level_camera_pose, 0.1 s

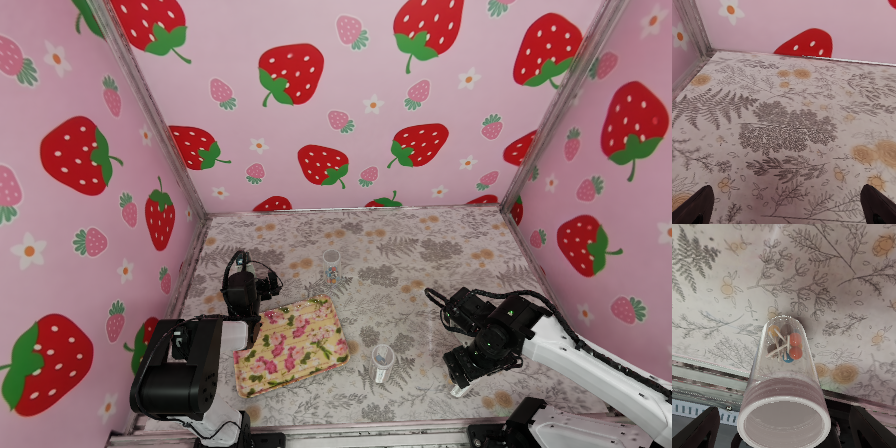R 284 744 234, 2 100 -1, 94 -1 34, 87. L -255 764 506, -15 40 90, 98 -1 18, 95. Camera 866, -2 74 68, 100 2 0
R571686309502600499594499534087 L436691376485540590598499518095

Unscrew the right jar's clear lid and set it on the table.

R571686309501600500594499534086
